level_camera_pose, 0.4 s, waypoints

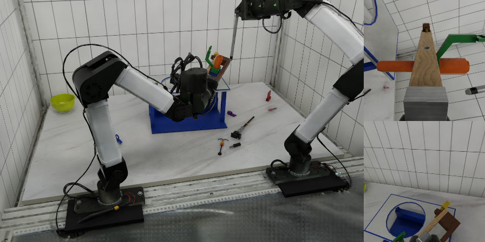R 184 206 1095, -49 26 83, 87 9 49, 11. L 93 422 1022, 30 0 95, 25 -97 -7, 24. Camera 685, 0 49 87, 100 0 0
R546552524451526583587509549011 L523605506530500595525403493024

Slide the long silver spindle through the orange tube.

R546543523451508587587517547000 L523605506530500595525403493000
